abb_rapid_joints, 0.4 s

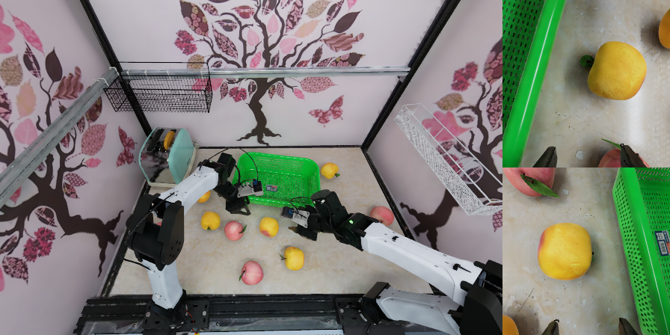R joints 34 73 42 -20 -13 -39, 256 -86 117, 39 53 -75, 92 -29 28, 47. L joints -21 110 84 -58 35 63, 320 80 111, -10 -57 -82, -99 -4 15, 46. Camera -61 67 795, 65 -1 -76, -2 -100 0
T_ROB_R: MoveAbsJ [34.2,72.6,41.7,-19.9,-12.7,-39.4], vmax, fine, tool0;
T_ROB_R: g_MoveTo 46.9;
T_ROB_L: MoveAbsJ [-20.9,109.5,84.4,-58.0,34.6,62.7], vmax, fine, tool0;
T_ROB_L: g_MoveTo 46.3;

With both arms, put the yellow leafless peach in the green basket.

T_ROB_R: MoveAbsJ [38.4,77.3,44.2,-22.0,-13.3,-43.7], vmax, fine, tool0;
T_ROB_R: g_MoveTo 45.9;
T_ROB_L: MoveAbsJ [-24.6,118.0,92.7,-69.2,36.8,71.4], vmax, fine, tool0;
T_ROB_L: g_MoveTo 46.2;
